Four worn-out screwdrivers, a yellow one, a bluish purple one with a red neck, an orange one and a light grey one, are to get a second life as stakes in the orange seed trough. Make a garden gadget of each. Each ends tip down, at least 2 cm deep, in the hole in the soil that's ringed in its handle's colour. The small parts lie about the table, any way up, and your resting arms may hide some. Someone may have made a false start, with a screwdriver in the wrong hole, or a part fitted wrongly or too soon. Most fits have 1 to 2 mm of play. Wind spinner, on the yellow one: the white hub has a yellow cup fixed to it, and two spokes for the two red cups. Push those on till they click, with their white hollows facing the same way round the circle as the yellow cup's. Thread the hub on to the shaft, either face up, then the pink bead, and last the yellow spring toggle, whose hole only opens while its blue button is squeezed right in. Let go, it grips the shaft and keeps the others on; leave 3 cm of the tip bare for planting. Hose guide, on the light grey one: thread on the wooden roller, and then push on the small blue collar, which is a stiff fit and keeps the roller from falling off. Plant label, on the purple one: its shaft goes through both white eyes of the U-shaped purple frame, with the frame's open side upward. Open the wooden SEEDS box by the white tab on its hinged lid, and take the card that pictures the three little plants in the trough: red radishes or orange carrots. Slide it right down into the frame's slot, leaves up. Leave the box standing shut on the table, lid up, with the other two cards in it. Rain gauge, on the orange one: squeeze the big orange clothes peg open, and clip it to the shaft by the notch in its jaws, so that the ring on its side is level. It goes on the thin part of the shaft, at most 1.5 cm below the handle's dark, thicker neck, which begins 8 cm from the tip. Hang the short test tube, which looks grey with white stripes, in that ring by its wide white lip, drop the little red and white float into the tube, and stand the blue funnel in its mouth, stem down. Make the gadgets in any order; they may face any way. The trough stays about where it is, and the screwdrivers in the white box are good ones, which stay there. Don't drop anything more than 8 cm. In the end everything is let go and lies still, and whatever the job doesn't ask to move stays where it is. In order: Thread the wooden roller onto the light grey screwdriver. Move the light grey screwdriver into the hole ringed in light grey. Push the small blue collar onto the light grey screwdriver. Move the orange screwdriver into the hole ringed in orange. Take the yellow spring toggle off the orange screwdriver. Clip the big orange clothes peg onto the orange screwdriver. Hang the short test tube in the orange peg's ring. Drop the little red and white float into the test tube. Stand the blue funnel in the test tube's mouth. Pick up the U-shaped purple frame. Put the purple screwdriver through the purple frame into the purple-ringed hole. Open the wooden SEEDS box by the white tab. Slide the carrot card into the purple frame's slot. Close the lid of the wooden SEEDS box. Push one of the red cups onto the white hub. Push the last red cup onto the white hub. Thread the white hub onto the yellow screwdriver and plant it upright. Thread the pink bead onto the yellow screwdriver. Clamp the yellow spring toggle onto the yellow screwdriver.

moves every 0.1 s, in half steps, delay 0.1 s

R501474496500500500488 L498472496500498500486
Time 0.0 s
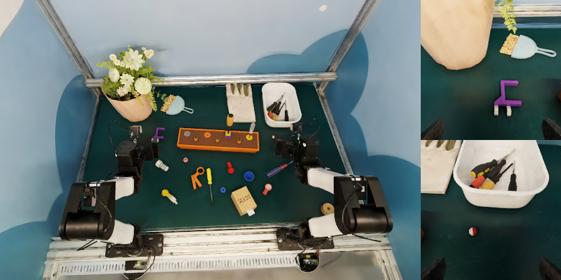C561 R586718372499555584600497504092 L436712370501541591600499499093

R501448493500500500489 L494442492500496500486
R500400479496502502472 L497398476493492499471
R499364472492502500478 L501364466487488496478
R496358442472502501479 L524378435462488495480
R497386408449502502491 L542422403432490492491
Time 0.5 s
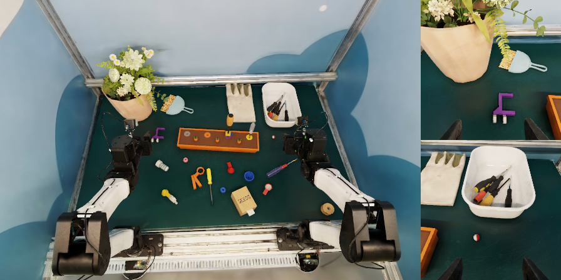C561 R586695370498551586600497504056 L437687368500537593600498501055

R495426377426504501487 L558472374405494495487
R493456356414502500492 L559502354389494497492
R495476357415502498490 L549510348391496504490
R498482366422502500494 L538506351398496508494
R500500390435504497495 L515516373417494511494
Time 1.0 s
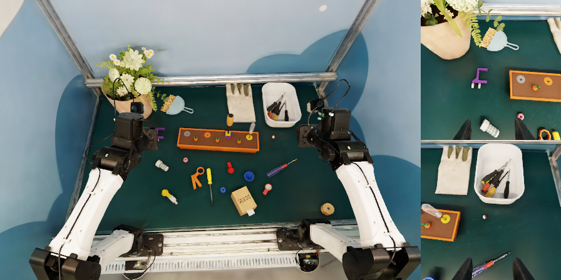C561 R584673355498573569600499504040 L452672354506569572600494498039

R500508411446502497500 L498522393431494513500
R500514435462502498500 L485526421454492512500
R504512457474502498500 L483518447471494508500
R503508473486502498500 L484510467483494506500
R502502486493502499500 L489502479490494505500
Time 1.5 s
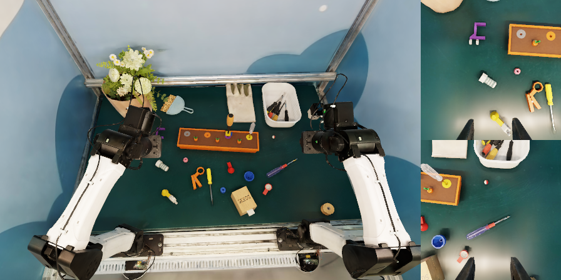C561 R584673344498587549600500504037 L454674341502588547600498499035

R501498493 L491498486494496503500
R501498496 L492496490497496503500
R501496496 L494496495
R501496499 L496498496
hold
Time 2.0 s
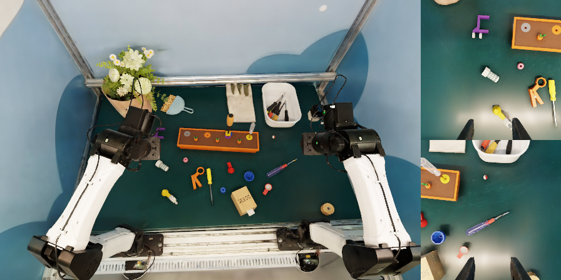C561 R584673342499588547600499503037 L453674339500590544600499501035

hold
hold
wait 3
R511520485492506503500 L503506484506500500500
R521540471483512509500 L507514466511500499500
R548576441469524513512 L554530470518512498500
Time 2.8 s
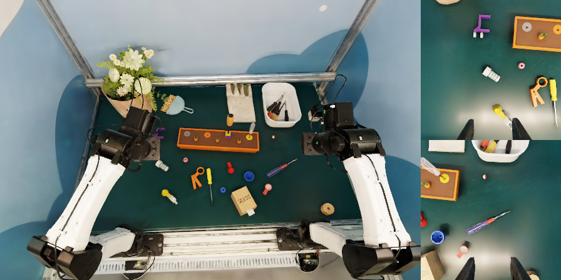C561 R585674342500588547600499502037 L454675338499590545600500501035

R568608416460534515512 L598536487527522494500
R574622397453538516516 L636538523529528492500
R573618393453536516510 L647538547531526490500
R571616395453536516514 L646530568531522490500
R571616395453536516509 L648526575531520487500
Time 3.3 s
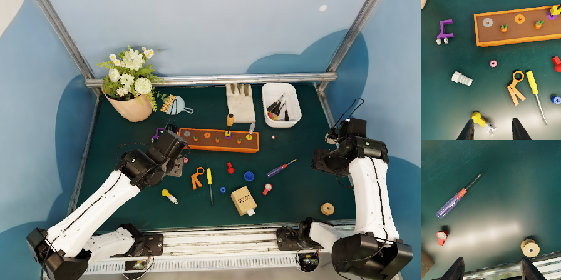C561 R604695325504598519595502470061 L478684335511584554598501478035

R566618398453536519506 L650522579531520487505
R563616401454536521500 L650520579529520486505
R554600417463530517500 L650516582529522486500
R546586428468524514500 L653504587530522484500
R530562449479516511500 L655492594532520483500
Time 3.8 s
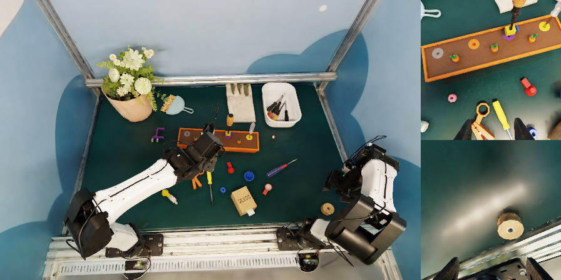C561 R617714309494600493583501444067 L503693345521578559594501466039

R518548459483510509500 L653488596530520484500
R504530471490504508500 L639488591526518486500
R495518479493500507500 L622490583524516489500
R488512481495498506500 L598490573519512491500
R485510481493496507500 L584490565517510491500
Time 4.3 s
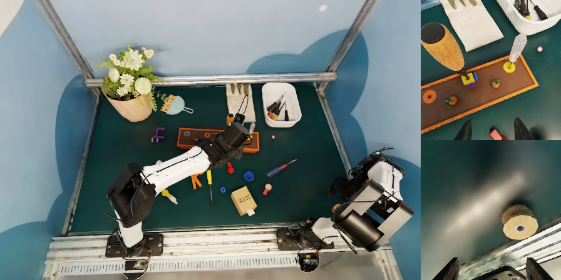C561 R622720306491599488578499438067 L529696362532569565590500457039

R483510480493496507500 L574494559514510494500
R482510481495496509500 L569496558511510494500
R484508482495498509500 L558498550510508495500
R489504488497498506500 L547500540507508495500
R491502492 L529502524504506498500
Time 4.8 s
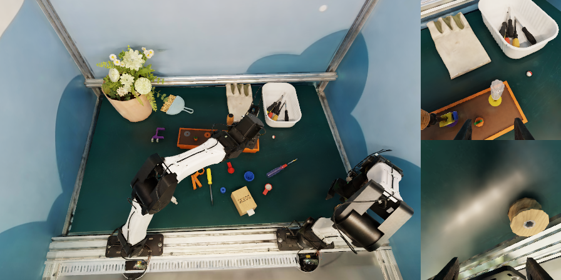C561 R621722304490598486579500439067 L543696372536563569588500453039

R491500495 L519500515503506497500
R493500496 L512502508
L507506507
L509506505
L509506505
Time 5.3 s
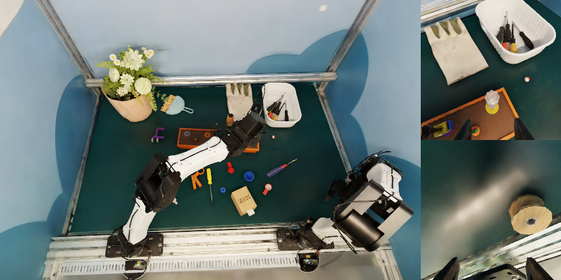C561 R620722303488598485579500439067 L545695373537562569588500453039

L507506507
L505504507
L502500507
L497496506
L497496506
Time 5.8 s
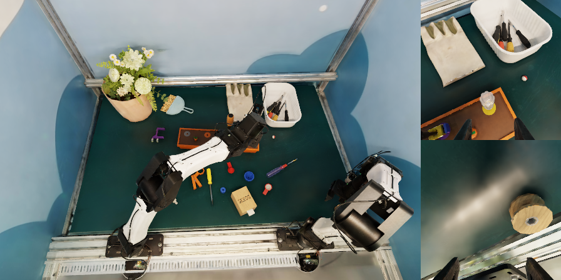C561 R620722303488598485579500439067 L546696373539562568587500450039

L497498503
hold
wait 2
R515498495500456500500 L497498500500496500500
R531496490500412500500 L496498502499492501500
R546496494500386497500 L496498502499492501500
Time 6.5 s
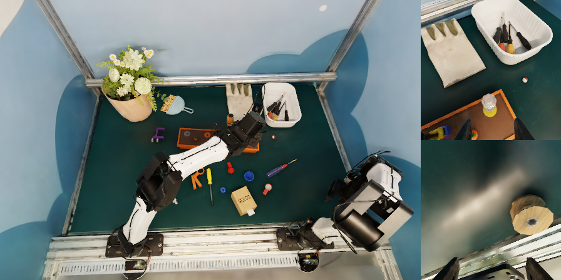C561 R620722302489598484584501446067 L546696374539562568587499451039

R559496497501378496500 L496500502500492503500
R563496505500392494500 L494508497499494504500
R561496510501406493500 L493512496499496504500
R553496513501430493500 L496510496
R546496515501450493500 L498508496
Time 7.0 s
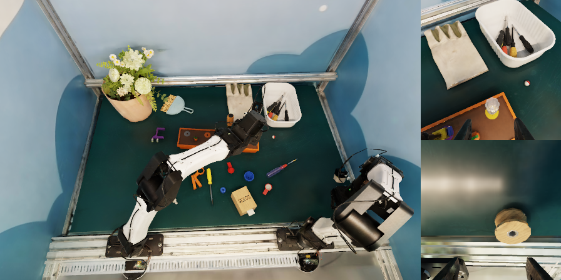C561 R626722300499598480600502505067 L545694375537561570588500453039

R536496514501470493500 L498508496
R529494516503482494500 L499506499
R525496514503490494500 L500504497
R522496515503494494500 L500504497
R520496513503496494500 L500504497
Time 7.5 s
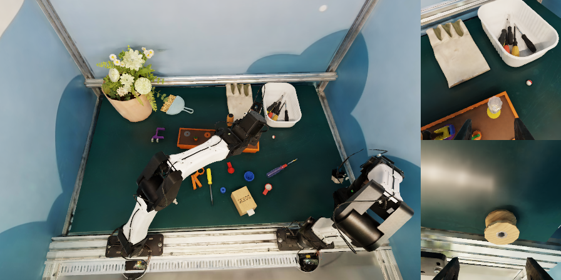C561 R629722300503598480598501522067 L545695375536562570589500454039

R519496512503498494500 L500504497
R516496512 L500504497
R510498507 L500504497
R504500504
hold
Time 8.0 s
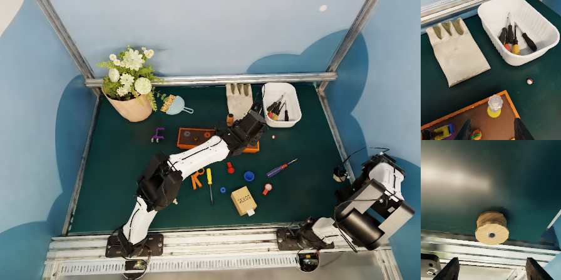C561 R631721302506598481597498523067 L544696375536562570589501454039

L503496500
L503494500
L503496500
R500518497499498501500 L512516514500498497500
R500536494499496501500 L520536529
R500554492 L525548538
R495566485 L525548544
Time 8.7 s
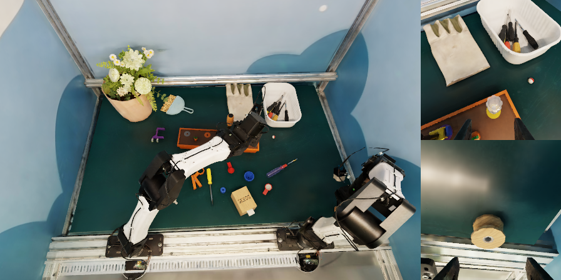C561 R632724302507598481597498524067 L546700376535563569589501454039

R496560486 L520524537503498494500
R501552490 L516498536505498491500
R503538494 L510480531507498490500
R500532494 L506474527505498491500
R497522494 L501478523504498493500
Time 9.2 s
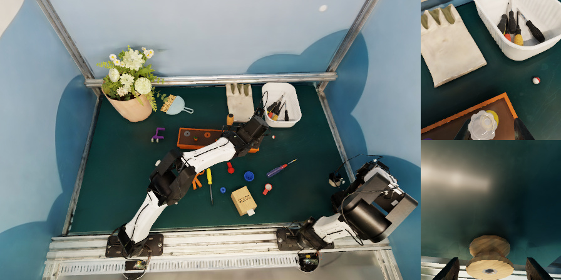C561 R632733301506598481597499524067 L549709379534564569589501454039

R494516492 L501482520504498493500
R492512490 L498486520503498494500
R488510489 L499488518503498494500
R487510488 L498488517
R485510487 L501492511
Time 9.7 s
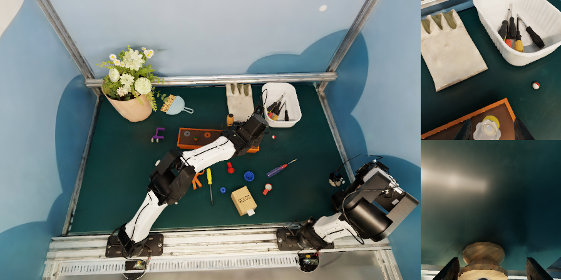C561 R633734301508598482597497524067 L549707381535562570589500455039

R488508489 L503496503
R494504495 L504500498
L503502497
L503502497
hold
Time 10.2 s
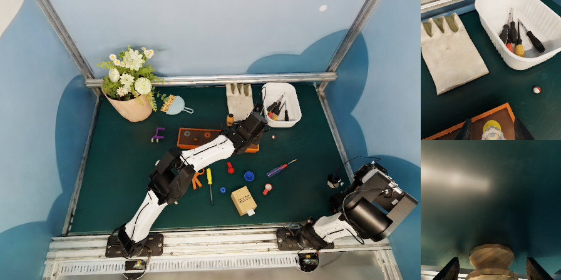C561 R632735300506598481597499525067 L549706382536562570589499455039

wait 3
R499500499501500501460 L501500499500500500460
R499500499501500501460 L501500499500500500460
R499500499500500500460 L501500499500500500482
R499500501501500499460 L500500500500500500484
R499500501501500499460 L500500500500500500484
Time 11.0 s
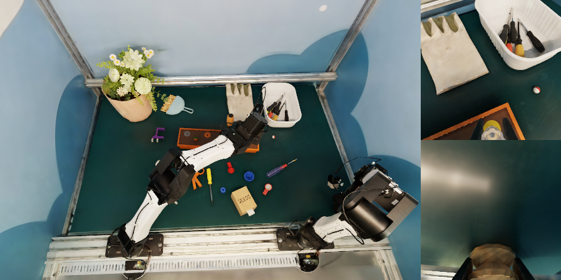C561 R632735300506598480597499524041 L549706382536562570589499455017

R499500501501500499460 L500500500500500500484
R499488501 L501486499
R500476500 L503472497
R500456500 L500458497
R500440500 L500450497
R503438506 L498444496
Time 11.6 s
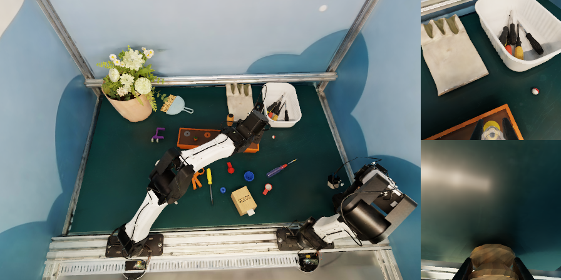C561 R631733299506598480597499524041 L549704382535562570590499456017

R504446504 L498438496
R500464500 L497438494
R499476499 L497438494
R501480501 L495452493
R506482505 L492470490
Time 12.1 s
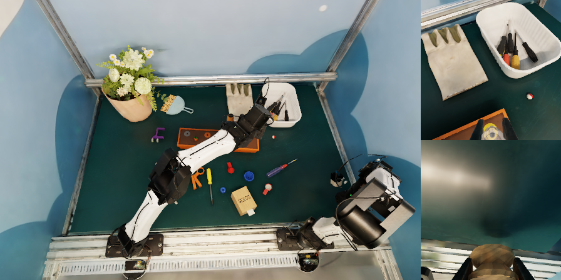C561 R631728299505598480597500524041 L550695383536561571590499456017

R509482508 L492480490
R509484508 L492480490
R504490504 L494478492
R500496500 L495478493
L495476493
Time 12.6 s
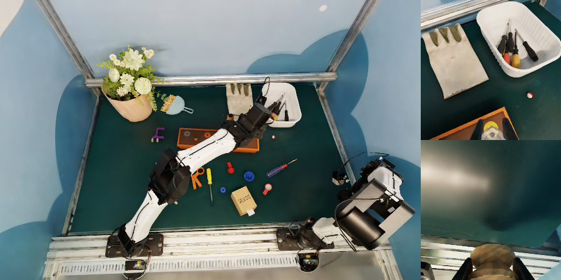C561 R632725300507598481597498524041 L550696383535563570590499456017

L497474494
L498472496
L500472497
L500476500
L500486500
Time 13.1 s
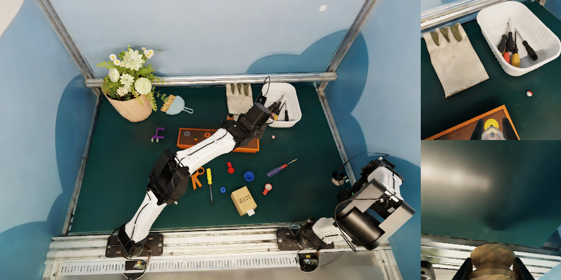C561 R632725300506598481597498524041 L549694382535563570590499455017

hold
L499504501
L499506501
L500506500
L499506501
L499506501
L500506500
L500506500
L500506500
L500506500
R466492520509504517490 L492484485478488477490
R431484540518506530490 L487462469457476453490
R385466552524504548490 L453442441429460435490
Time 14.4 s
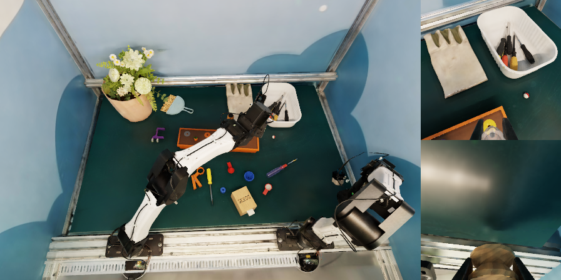C561 R631725301504598482597500524041 L549692381536563569591494458017

R350452558523502561490 L424418423413450424490
R327442554519500571490 L388432412397440420490
R317440550516502577490 L368470404387436419490
R314440544514504580490 L365532396377438424490
R314440544512506582490 L375572394372440424490
